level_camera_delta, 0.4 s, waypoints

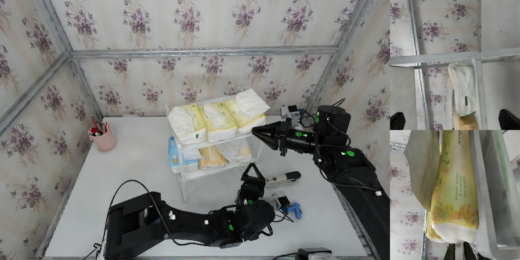R 178 451 419, -83 22 52, 29 96 5, 9. L 171 598 356, 22 9 97, -4 100 -8, 93. Camera 807, -1 73 69, 100 1 0

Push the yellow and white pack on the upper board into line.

R523489467501501499535 L500501500500500500501
